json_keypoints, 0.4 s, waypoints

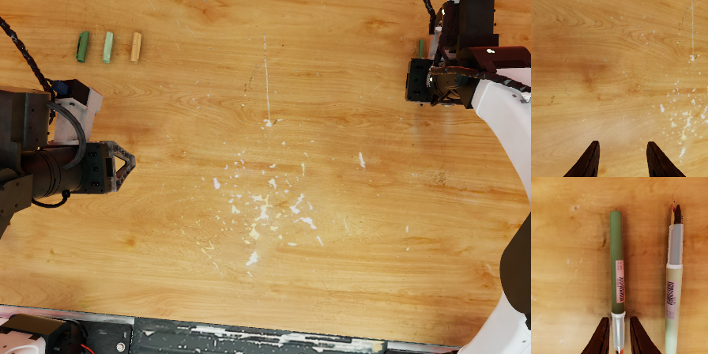R 481 -249 18, 31 0 -95, 2 -100 1, 19. L 279 232 112, 33 -32 -89, 1 -94 34, 44. Camera 157 -4 754, 18 2 -98, 9 -100 0
{"right": {"points": [443.3, -249.2, 131.9, 480.6, -229.7, 17.8, 481.3, -269.0, 18.1]}, "left": {"points": [239.1, 269.7, 219.0, 279.5, 201.5, 123.4, 278.6, 261.9, 101.5]}}

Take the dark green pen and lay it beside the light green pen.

{"right": {"points": [408.0, -251.3, 217.0, 447.2, -231.3, 103.7, 447.8, -270.0, 103.8]}, "left": {"points": [239.0, 269.8, 218.8, 279.3, 201.1, 123.4, 278.5, 262.4, 101.2]}}
